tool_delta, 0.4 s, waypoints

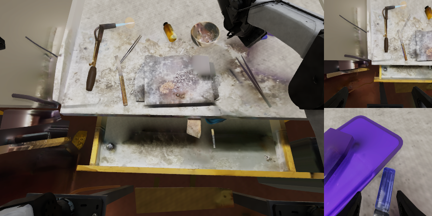R 317 485 473, 66 64 39, 45 8 -89, 55. L -295 199 182, 1 89 46, 100 -1 -1, 95. Camera 514, -2 93 36, 100 2 0

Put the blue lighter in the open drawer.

R492509508496501498501 L500500500500500500501
